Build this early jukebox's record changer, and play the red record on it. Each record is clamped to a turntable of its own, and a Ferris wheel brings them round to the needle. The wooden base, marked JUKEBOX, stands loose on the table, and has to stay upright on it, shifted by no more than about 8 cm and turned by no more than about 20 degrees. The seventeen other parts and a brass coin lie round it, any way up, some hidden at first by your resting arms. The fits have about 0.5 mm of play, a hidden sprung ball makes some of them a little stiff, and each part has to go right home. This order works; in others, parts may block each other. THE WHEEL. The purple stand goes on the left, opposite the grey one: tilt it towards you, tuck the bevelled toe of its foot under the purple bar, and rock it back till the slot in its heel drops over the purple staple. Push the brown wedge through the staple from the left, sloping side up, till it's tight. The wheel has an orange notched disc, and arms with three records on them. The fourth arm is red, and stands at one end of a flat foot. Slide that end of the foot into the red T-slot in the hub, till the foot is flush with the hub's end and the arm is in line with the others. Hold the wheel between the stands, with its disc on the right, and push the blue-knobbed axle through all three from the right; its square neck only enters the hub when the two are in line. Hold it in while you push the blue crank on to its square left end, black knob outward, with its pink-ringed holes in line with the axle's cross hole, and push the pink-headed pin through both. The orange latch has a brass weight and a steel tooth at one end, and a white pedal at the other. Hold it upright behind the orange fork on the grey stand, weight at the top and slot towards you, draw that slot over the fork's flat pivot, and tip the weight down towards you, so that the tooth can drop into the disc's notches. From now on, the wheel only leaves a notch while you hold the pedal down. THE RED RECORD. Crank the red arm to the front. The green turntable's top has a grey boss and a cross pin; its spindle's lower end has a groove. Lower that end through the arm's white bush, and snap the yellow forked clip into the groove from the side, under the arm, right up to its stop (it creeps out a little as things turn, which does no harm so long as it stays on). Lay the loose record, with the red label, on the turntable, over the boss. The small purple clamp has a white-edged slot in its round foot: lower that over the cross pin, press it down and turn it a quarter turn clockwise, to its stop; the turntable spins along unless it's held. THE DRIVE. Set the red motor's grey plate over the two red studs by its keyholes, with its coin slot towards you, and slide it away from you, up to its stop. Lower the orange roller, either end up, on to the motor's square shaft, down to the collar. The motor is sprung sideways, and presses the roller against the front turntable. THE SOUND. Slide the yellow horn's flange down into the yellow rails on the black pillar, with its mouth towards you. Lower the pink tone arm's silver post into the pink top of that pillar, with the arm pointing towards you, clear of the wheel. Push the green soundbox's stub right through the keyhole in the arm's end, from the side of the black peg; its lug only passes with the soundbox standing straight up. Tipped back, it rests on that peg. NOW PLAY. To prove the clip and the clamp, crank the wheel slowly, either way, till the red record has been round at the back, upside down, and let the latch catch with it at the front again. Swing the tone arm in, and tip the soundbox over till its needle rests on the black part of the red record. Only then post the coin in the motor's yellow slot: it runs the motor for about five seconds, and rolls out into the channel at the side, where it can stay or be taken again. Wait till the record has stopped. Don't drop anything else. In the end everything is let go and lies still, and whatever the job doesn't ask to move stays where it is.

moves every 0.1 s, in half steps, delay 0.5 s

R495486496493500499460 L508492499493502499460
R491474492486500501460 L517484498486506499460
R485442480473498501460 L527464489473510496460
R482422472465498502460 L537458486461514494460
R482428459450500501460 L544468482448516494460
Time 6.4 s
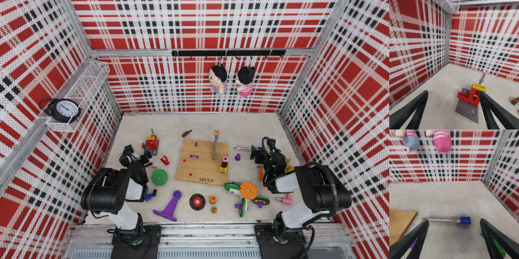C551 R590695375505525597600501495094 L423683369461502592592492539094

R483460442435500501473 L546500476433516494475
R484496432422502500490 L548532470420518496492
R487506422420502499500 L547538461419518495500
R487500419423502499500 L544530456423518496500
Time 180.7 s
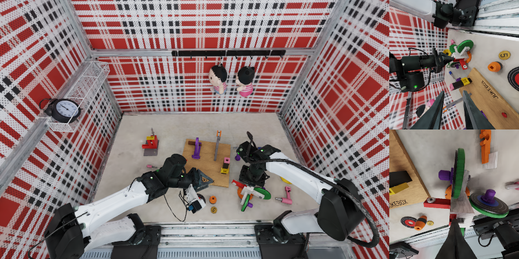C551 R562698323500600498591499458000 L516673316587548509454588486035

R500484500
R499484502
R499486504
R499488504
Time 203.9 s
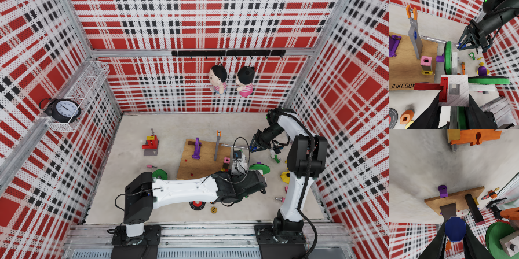C551 R573692369446583487482473405026 L549672330539562568591464481040

L474432522477504427490
L474428522480504427490
L477426522481506425490
L475426521483506426490
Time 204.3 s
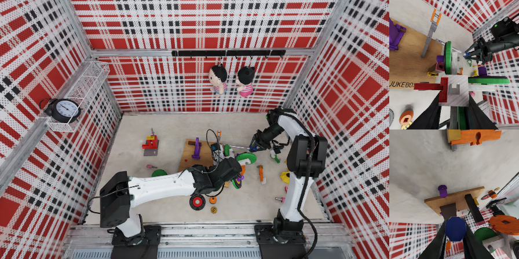C551 R573692369446583487482473405026 L537670337548559565581441495040

L476422519484508425490
L476420519484508425490
L476416517487510425490
L476414517489510426490
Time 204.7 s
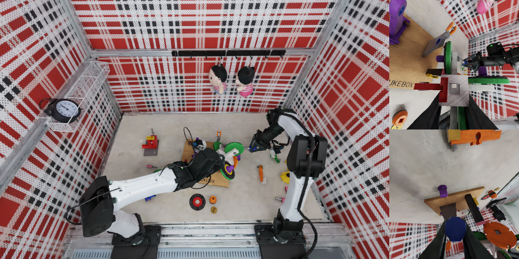C551 R573692369446583487482473405026 L527668343557553562562422509040

L482426509495514434490
L489436504500518443490
L499454494507522457490
L506466489512524466490
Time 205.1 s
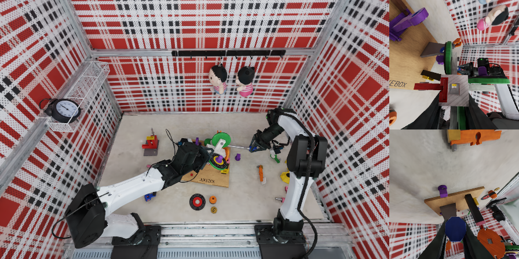C551 R573692369446583487482473405026 L517667350565545562538411524040

L511470486517524473490
L513472487519524477490
L515472491521522481490
L514474493520520482490
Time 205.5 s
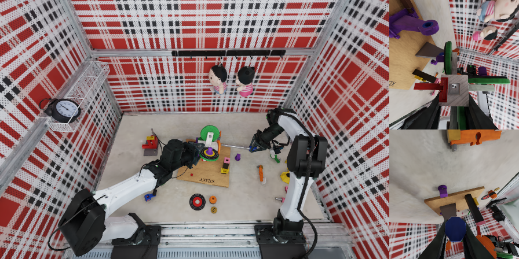C551 R573692369446583487482473405026 L509666355570535562516408535040

L514476493520520485490
L514476493520520485490
L514476493519520487490
L514476493520520488490
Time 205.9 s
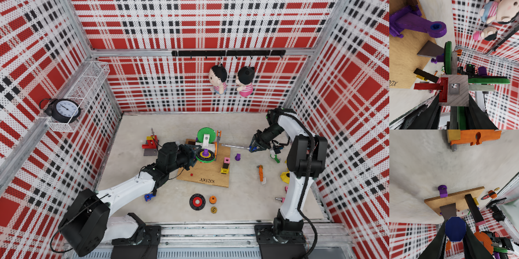C551 R573692369446583487482473405026 L506670355574531560511407535040

L512478492520520488490
L509484492519518490490
L509488495518516491490
L510490498516516493490
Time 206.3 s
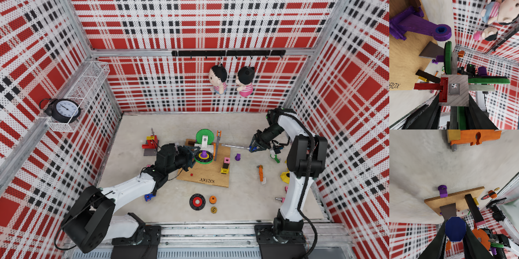C551 R573692369446583487482473405026 L505674355575529560509407535040

L512492505514514493490
L511494509512514495490
L511498512512512495490
L509496515511510496490
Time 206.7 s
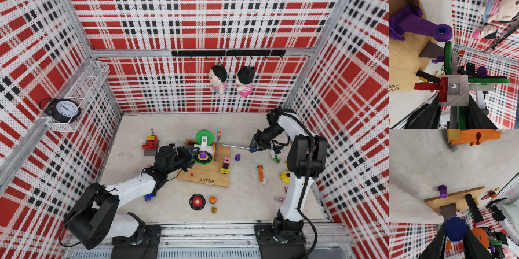C551 R573692369446583487482473405026 L505675356577526558508406532040

L509492518511510496490
L508486519512508495490
L508478519515508494490
L508474522515506494490
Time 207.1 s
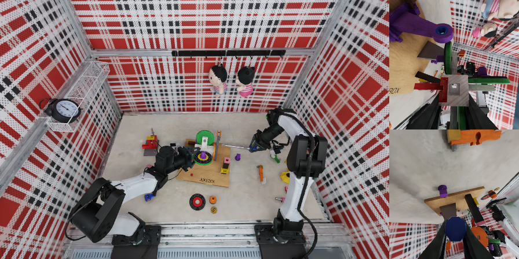C551 R573692369446583487482473405026 L506677357579524557507405530040

L509472523516506493490
L508470525516506493490
L506468521516506493490
L506464515515508494490
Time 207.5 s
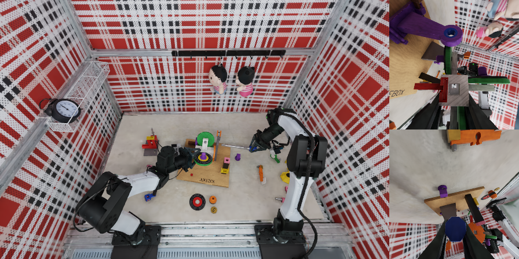C551 R573692369446583487482473405026 L506681358580526555508406532040

L505464512515508494490
L505464512515506494490
L505464512515506494490
L505464512515506494490
